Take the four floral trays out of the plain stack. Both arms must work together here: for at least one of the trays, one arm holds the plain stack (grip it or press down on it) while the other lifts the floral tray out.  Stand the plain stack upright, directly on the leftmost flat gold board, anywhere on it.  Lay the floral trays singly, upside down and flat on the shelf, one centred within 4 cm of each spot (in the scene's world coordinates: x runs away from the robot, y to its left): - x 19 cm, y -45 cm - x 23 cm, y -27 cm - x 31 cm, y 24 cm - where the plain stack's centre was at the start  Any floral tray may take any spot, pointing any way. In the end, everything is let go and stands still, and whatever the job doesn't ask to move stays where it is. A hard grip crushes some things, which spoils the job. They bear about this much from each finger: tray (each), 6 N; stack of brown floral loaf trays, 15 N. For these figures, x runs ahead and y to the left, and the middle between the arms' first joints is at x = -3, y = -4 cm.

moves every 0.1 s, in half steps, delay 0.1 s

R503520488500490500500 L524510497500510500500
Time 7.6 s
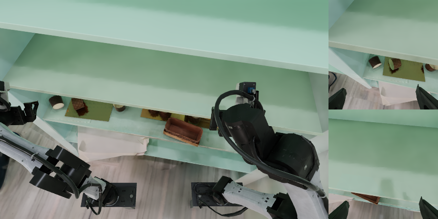C561 R548628328502555584600498498092 L376656347499556583600499502092

R505538476498482502500 L550522493500518498500
R502554466498472502500 L574530492502528500500
R500556462498466502500 L588520491506534504500
R498560460498462500500 L598506492510540507500
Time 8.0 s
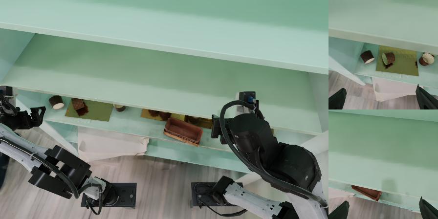C561 R550635324495555583600500506092 L381663345507559581600493496092

R482570465498458496500 L600502494513542509500
R470576468498452494500 L598506494515542511500
R466576468500450494500 L596510494515542511500
R466550476500458496500 L570500498513532511500
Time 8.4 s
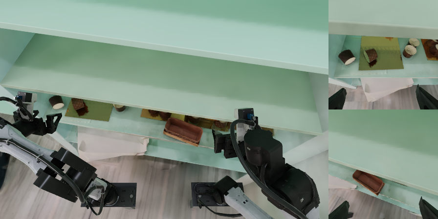C561 R551647319485556582598501517092 L396668343523558578597490478092

R455550479504454498500 L570500498515532509500
R451556485506454500500 L578506493514532507500
R459574484506456500500 L592514490514536505500
R461546488508462500500 L568502494514528507500
